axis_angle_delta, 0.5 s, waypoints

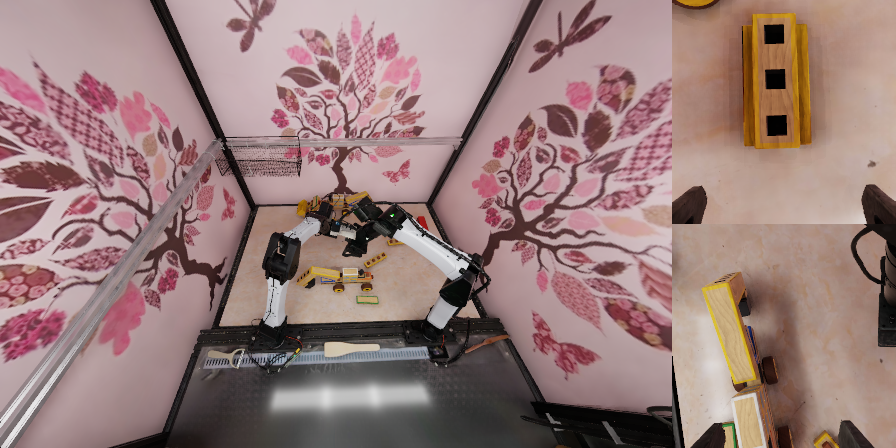R 257 21 258, 12 53 -84, 97 -22 0, 63. L 480 97 72, 45 -17 -88, -34 -94 1, 88. Camera -140 80 871, 64 -3 -77, -4 -100 0

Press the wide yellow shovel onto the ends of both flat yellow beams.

right position: -0.4 -0.4 0.5; rotation: 0.73 -0.68 -0.10 0.6; gripper: 6.4
left position: 0.7 0.3 -0.3; rotation: -0.03 -0.65 0.76 2.6
